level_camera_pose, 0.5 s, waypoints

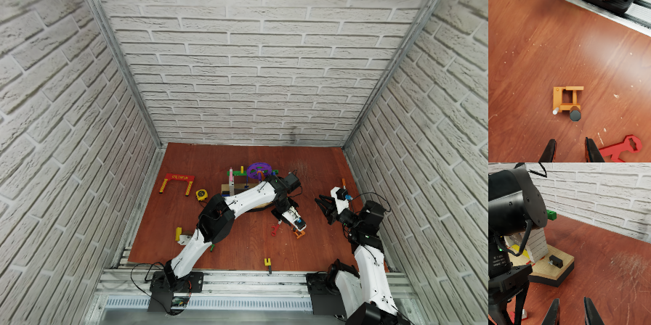R 316 706 370, -62 22 76, 78 0 63, 22. L 216 815 322, 47 82 -32, -80 24 -55, 25. Camera 915, 1 79 62, 100 -2 0
R579676343438522576578500563022 L554704331547582468420524445025

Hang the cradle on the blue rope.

R579676343438522576577500563022 L554707331545583467420522444025
